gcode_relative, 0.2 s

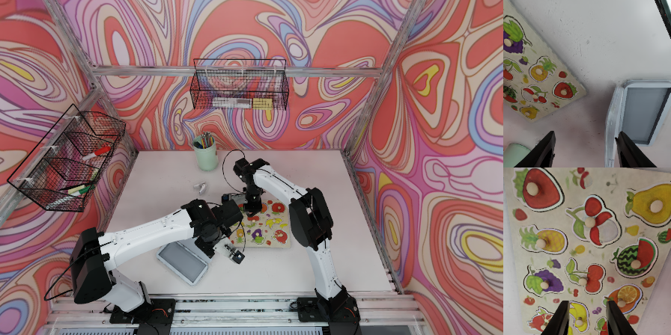R 332 -46 84, -7 11 -99, 100 8 -6, 35. L 181 67 137, 17 0 -99, -76 64 -13, 61. Camera -127 -48 895, 65 -1 -76, -1 -100 0

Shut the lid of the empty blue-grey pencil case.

T1 G91 G1 X0.2 Y-0.5 Z-1.4 A0.2 B0.2 C-0.1 S35.9
T2 G91 G1 X14.0 Y34.0 Z-4.4 A0.6 B4.0 C3.9 S61.8
